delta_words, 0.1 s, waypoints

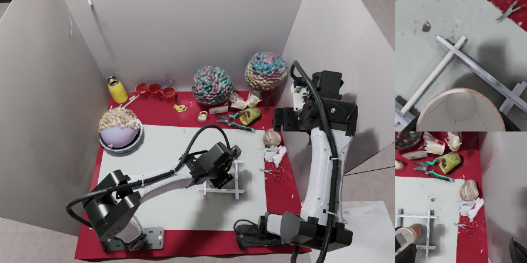R 273 625 385, 0 88 48, 100 0 0, 92. L 83 855 315, 43 85 30, 58 -1 -81, 70. Camera 931, -1 87 49, 100 1 0

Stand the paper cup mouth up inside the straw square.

R right 0 tipaway 0 open 1 L left 1 down 2 away 1 tipaway 0 open 22
